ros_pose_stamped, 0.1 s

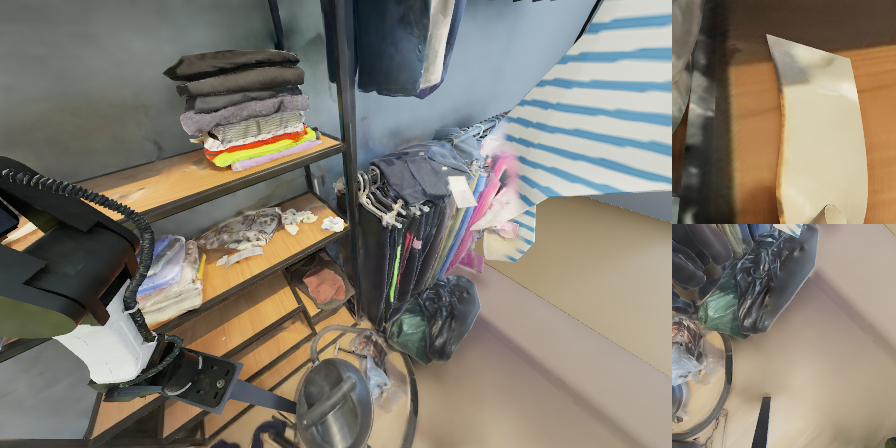R 271 -445 599, 47 0 -88, 1 -100 1, 94. L 65 627 615, 74 51 -44, 58 -82 0, 43. Camera -4 25 768, 71 23 -67, 21 -97 -11
right_pose: {position: {x: 0.2715, y: -0.4447, z: 0.5988}, orientation: {x: 0.970, y: 0.003, z: 0.245, w: 0.002}}
right_gripper: {position: 0.0940}
left_pose: {position: {x: 0.0652, y: 0.6275, z: 0.6148}, orientation: {x: -0.809, y: -0.257, z: -0.504, w: 0.158}}
left_gripper: {position: 0.0433}

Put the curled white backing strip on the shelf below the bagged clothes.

right_pose: {position: {x: 0.2715, y: -0.4447, z: 0.5989}, orientation: {x: 0.970, y: 0.003, z: 0.245, w: 0.002}}
left_gripper: {position: 0.0374}
